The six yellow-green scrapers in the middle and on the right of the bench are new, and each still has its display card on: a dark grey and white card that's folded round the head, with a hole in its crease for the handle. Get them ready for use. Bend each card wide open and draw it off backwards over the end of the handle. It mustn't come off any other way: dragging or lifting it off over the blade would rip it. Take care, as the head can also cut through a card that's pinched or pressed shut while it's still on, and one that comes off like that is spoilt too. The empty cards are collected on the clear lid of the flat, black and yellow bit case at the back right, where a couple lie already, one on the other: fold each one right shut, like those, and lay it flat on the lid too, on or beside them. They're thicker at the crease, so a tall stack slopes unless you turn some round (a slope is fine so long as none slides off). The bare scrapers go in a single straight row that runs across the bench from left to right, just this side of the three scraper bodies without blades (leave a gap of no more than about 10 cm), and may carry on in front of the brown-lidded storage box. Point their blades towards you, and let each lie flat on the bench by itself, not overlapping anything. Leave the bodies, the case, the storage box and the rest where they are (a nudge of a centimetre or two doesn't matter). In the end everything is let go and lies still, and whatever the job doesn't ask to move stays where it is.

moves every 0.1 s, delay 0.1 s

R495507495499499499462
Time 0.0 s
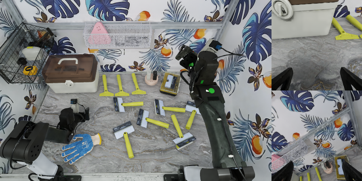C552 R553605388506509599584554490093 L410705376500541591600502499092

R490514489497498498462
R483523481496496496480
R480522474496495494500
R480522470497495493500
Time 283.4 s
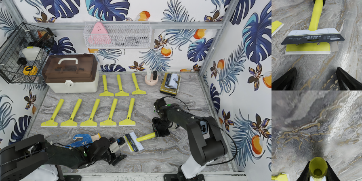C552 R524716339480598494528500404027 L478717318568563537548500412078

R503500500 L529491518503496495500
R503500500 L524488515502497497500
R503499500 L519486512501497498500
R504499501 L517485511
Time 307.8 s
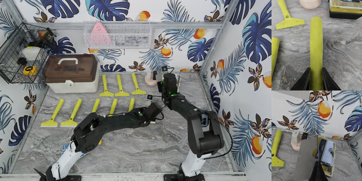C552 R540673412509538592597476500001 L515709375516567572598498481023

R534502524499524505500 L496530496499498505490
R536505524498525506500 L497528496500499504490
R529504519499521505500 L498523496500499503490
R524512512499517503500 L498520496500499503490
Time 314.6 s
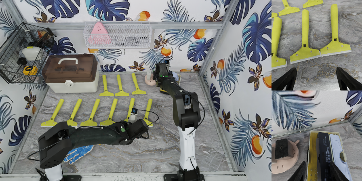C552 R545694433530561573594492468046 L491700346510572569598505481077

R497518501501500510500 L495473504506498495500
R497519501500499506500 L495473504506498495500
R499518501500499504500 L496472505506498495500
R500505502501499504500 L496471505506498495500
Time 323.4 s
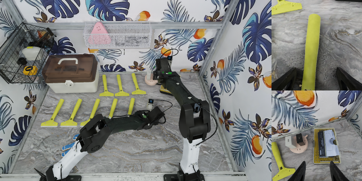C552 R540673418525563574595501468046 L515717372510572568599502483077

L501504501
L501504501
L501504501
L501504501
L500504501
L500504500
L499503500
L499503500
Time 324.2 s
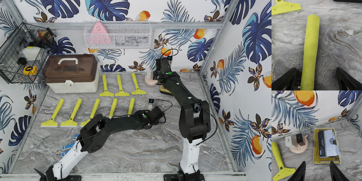C552 R540673418525563574595501468046 L516717373511572568599501483077

L498503499
L498503499
L498503499499500501460
L498503499499500501460
L498503499499500501460
L499503498499500501475
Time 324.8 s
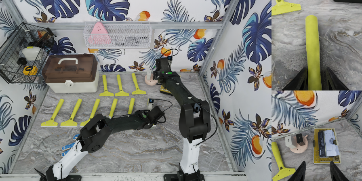C552 R540673418525563574595501468046 L516717373511572568599501483034

L499503498499500501484
L499504498499500501491
L499503498499500501492
L499503498499500501492
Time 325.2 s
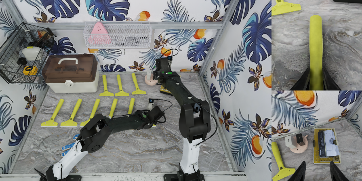C552 R540673418525563574595501468046 L516717373511572568599501483023

L499503498
L498503498
L498503498
L498503498
L498503498
L499503498
L499503498
L499503498
L498503498
L499503498
L499503498
L499503498
L498503498
L498503498
L499503498
L499503498
L498503498
L499503498
L498503498
L499503498
L499503498
L498503498
L498503498
L499503498
L499503498
L499503498499500501540
L499503498499500501540
L498503498499500501540
L497503498499500501517
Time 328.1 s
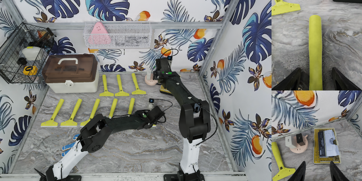C552 R540673418525563574595501468046 L516717373511572568598501482068

L497503498499500501509
L497503498
L497503498
L497503499
L497503498
L497503498
L497500498
L497497497
L496486494
L495476490
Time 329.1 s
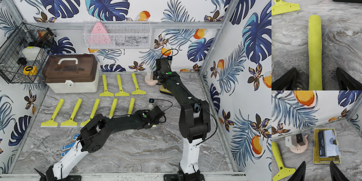C552 R540673418525563574595501468046 L516717373512572568598501482077

L489467481
L483457474
L477449464
L476441459503499496500
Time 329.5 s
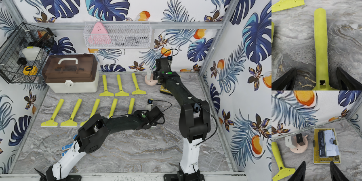C552 R540673418525563574595501468046 L512716368508576565598505482077

L472438458504499495500
L469439459505498495500
L471448469505497496500
L475458477505497497500
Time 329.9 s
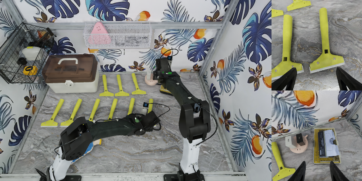C552 R540673418525563574595501468046 L505702354511576564598503480077

L483471489504496498500
L487481495504497499500
L491484498504497499500
L493483499504498498500
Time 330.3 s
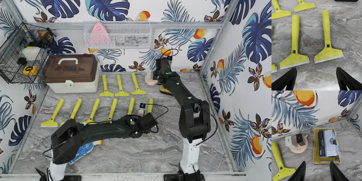C552 R540673418525563574595501468046 L501698350510576565598503481077

L494482499504498498500
L494482500504498498500
L494482500504498498500
L495482500504498497500
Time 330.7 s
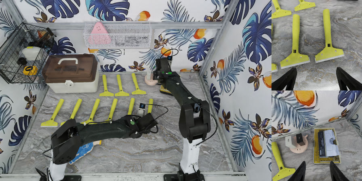C552 R540673418525563574595501468046 L501698350510576564598504481077

L495482500505498497500
L495481500505498497500
L495481500505498497500
L496481500505498497500
L496480500505498497500
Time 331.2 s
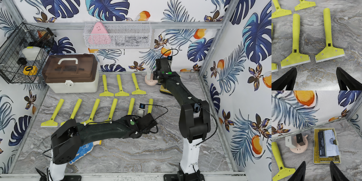C552 R540673418525563574595501468046 L500698350509576564598504481077

L496480500505498497500
L496480500505498497500
L496480500505498497500
L496481500505498497500
L497482500504498497500
L498486501503498497500
L498492501
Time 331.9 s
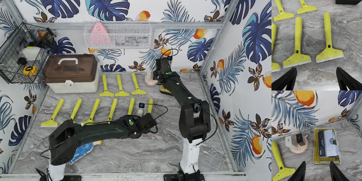C552 R540673418525563574595501468046 L500695350510574567598503482077

L499494500
L499494500
L499494500
L499494500
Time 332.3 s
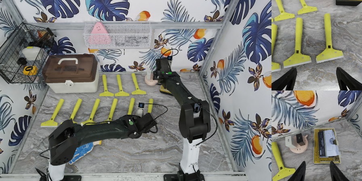C552 R540673418525563574595501468046 L500695350510574567598503483077

L499494500
L499495500
L499495500
L499497500
L499498500
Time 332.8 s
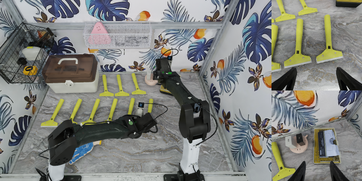C552 R540673418525563574595501468046 L500694350510573567599502483077

L499498500
L499498500
L499498500
L500498500
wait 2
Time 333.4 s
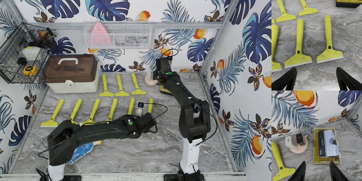C552 R540673418525563574595501468046 L499693350510573568599502483077

done
